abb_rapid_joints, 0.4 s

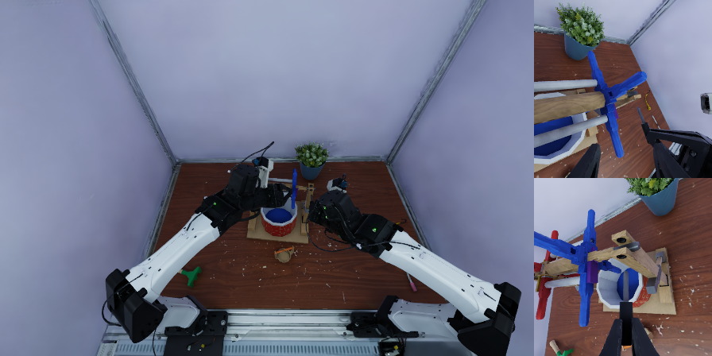R joints 47 72 69 -38 20 57, 286 -81 271, 73 28 -62, -10 -86 -50, 11. L joints -37 80 77 -26 14 -35, 312 17 320, 53 -71 -47, -40 -69 60, 50. Camera -104 50 895, 64 3 -77, 1 -100 -3
T_ROB_R: MoveAbsJ [46.6,71.6,68.9,-38.2,19.6,57.3], vmax, fine, tool0;
T_ROB_R: g_MoveTo 11.4;
T_ROB_L: MoveAbsJ [-37.4,79.7,76.7,-26.3,14.1,-34.6], vmax, fine, tool0;
T_ROB_L: g_MoveTo 49.9;

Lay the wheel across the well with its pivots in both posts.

T_ROB_R: MoveAbsJ [45.4,72.8,69.9,-36.8,19.0,55.6], vmax, fine, tool0;
T_ROB_R: g_MoveTo 0.0;
T_ROB_L: g_MoveTo 49.7;
